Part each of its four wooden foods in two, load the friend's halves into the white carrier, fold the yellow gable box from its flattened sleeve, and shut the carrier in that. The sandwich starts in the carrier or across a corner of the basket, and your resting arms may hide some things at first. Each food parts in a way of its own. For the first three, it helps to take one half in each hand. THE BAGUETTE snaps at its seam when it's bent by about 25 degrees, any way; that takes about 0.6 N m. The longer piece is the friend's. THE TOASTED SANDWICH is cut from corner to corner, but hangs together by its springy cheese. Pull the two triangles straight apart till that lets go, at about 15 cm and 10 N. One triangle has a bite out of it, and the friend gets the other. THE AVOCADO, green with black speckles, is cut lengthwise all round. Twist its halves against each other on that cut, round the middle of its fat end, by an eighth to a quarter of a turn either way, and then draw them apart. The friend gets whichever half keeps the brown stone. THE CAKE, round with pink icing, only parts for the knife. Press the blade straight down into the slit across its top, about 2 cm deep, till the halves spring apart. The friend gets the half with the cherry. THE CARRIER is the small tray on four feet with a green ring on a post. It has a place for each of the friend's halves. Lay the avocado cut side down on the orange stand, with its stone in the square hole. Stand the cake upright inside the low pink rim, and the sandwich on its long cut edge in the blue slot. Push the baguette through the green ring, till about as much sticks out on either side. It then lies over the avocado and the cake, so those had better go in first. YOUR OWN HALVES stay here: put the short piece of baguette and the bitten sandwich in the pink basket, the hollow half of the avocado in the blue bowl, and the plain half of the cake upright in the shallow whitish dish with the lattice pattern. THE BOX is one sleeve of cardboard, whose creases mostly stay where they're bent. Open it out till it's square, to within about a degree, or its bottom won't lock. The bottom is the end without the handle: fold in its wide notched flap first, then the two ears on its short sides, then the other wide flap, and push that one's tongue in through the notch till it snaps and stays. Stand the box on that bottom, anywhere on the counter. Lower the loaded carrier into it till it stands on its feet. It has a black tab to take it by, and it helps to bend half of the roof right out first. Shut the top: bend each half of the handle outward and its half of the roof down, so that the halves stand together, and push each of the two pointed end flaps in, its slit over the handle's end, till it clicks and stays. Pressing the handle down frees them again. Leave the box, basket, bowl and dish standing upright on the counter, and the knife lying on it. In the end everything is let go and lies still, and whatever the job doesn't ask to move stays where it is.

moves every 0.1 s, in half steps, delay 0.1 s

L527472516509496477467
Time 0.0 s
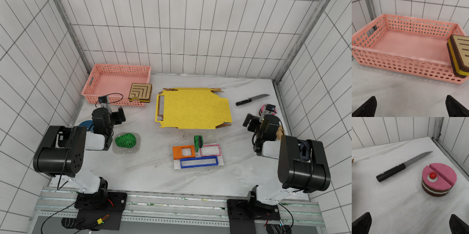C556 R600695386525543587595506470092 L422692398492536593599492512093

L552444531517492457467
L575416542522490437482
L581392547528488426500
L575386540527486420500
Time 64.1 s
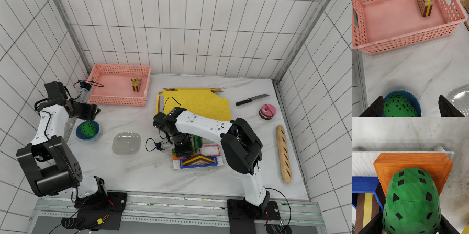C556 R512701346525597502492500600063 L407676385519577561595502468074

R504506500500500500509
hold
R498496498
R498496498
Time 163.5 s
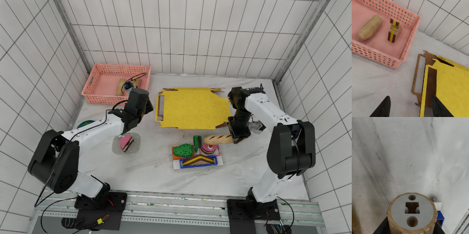C556 R564692354502599485509485402040 L463676393505555583590461521056

L552528401519504411500
L552528401517508411500
L567524408517518411500
L581514413519526411500
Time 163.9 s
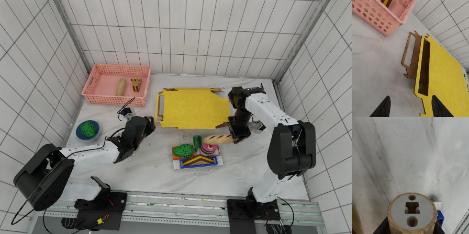C556 R564692354502599486509485401040 L470689375526547584571432517056

L591494446521528421500
L592480472522528431500
L573454508523518445500
L555442521521512457500
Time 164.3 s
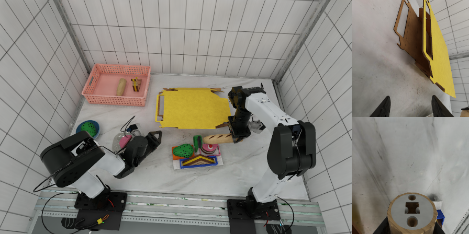C556 R563691355501599486509486401040 L481700366546537580553415509056

L533436518518506467500
L523444511515504475500
L510466499507504484500
L504480496503504490500
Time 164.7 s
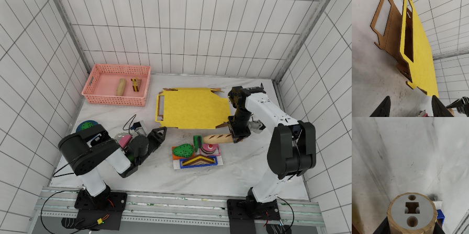C556 R563691355501599486509486401040 L486694368552525582541409501056

L502488496502504492500
L502490496502504494500
L502490496502502494500
L500490496
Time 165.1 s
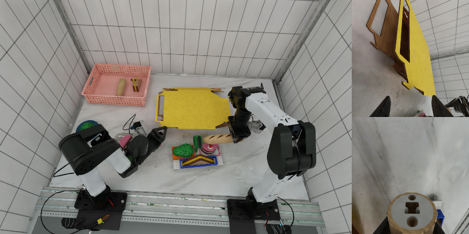C556 R563691354501599486509486401040 L487693368553523581540408500056

L500490496
L500490496
L500492496
L500492496
L500492496
L500490494
L500490496
L500490496
L500490496
L500490496
L500490496
L500490496
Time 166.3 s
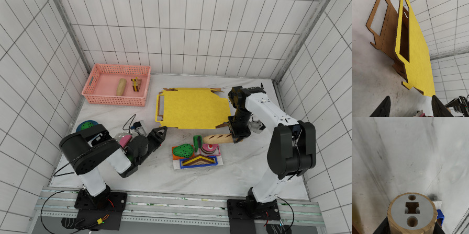C556 R563691354501599486509486401040 L487693368553523581540408500056

L500492496
L500492496
L500492496
L498494496
L498494496
L498494496
R488502497506500502490 L500496494
R476502495510500501490 L500496494
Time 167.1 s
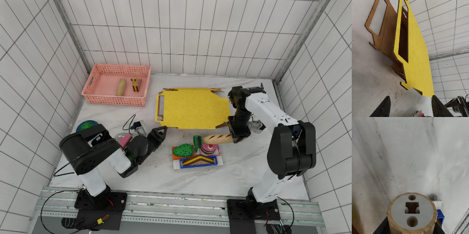C556 R563691354501599486509486401040 L487693368554522582539408499056

R466502496510502501490 L498494494
R464504496508504502490 L498496496
R464510500504506502490 L498496496
R464512502502508500490 L498496496
